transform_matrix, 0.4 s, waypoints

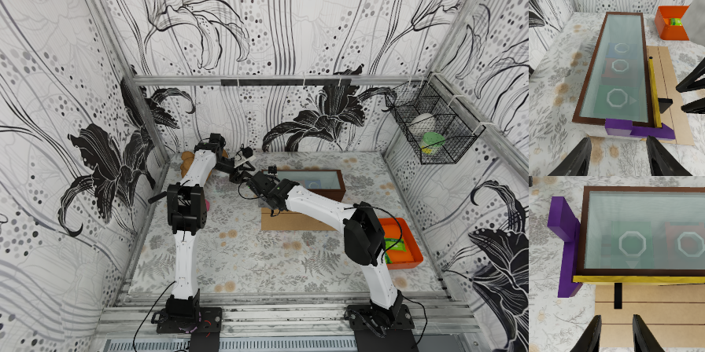R 389 33 138, 61 -2 -79, -3 -100 0, 31. L 484 110 168, 5 -85 -53, -100 -7 0, 50. Camera -146 69 908, 64 -1 -77, -2 -100 0
right matrix: 0.789 -0.028 0.614 0.389 -0.022 -1.000 -0.018 0.033 0.615 0.001 -0.789 0.138; gripper: 0.031
left matrix: 0.037 -0.998 0.054 0.484 -0.527 -0.065 -0.848 0.110 0.849 0.003 -0.528 0.168; gripper: 0.050

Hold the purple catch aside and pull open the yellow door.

right matrix: 0.785 -0.029 0.619 0.404 -0.020 -1.000 -0.022 0.036 0.619 0.005 -0.785 0.119
left matrix: 0.034 -0.998 0.058 0.486 -0.531 -0.068 -0.845 0.086 0.847 -0.002 -0.532 0.149; gripper: 0.049
